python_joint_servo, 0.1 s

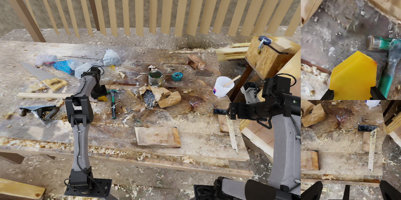R joints -14 75 99 -84 -7 -12, 273 -353 326, 49 1 -87, 1 -100 -1, 92. L joints 8 147 136 -66 1 -19, 544 381 46, 22 3 -98, 44 -90 7, 47. Camera -104 24 852, 62 1 -78, 5 -100 2
right.servo_j([-0.241, 1.313, 1.719, -1.462, -0.115, -0.208])
right.gripper.move(0.092)
left.servo_j([0.134, 2.567, 2.382, -1.153, 0.013, -0.340])
left.gripper.move(0.047)

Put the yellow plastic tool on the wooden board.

left.servo_j([0.064, 2.300, 2.074, -1.075, 0.013, -0.345])
left.gripper.move(0.002)
